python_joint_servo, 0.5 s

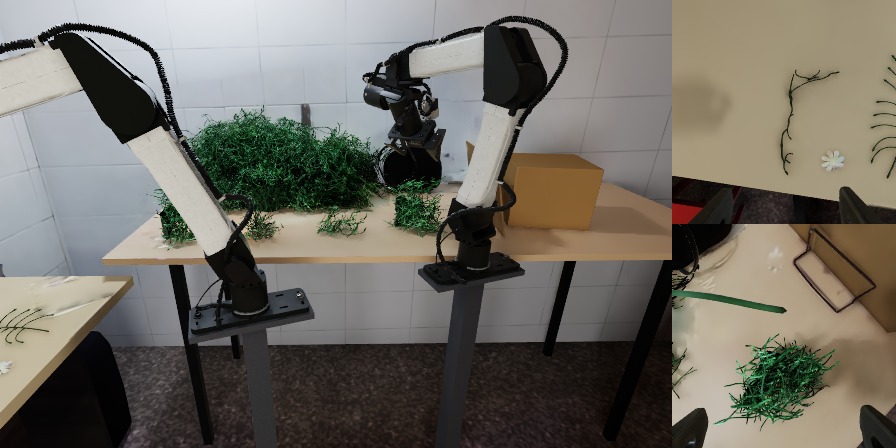R joints 18 79 71 -73 37 75, 270 -247 266, 31 -53 -79, -87 -50 0, 93. L joints 92 113 96 -50 5 10, -2 703 191, 8 40 -92, 99 -15 2, 65. Camera -587 265 471, 88 -29 -38, -32 -95 -1
right.servo_j([0.322, 1.371, 1.239, -1.282, 0.645, 1.316])
right.gripper.move(0.093)
left.servo_j([1.606, 1.979, 1.681, -0.868, 0.089, 0.168])
left.gripper.move(0.065)

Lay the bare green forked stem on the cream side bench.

right.gripper.move(0.094)
left.servo_j([1.606, 1.964, 1.685, -0.876, 0.092, 0.174])
left.gripper.move(0.066)
